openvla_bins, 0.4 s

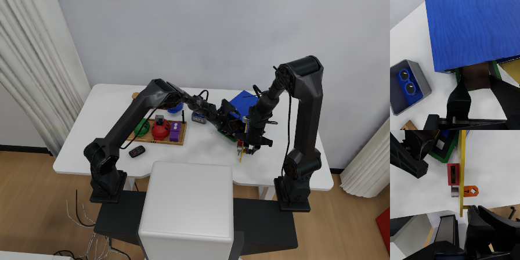R 223 84 1096, -1 66 75, 97 20 -16, 14. L 147 -11 1254, 47 31 83, 57 60 -55, 56. Camera 983, 0 -67 -74

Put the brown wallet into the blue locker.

128 128 128 128 128 128 19 130 129 133 128 129 126 122
